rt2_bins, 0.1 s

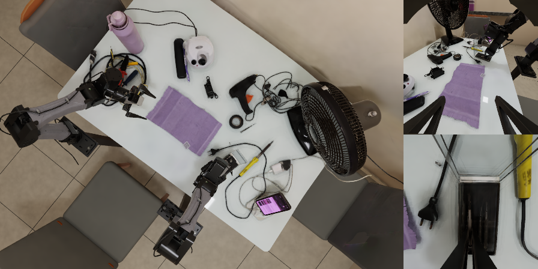R 290 -302 23, 34 -8 -94, -23 -97 0, 7. L 313 81 193, 24 -90 -37, -96 -27 2, 91. Camera 296 -205 1320, 6 4 -100, 62 -79 0

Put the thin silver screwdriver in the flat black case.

0 128 128 128 128 128 128 244 128 128 128 128 128 128 1
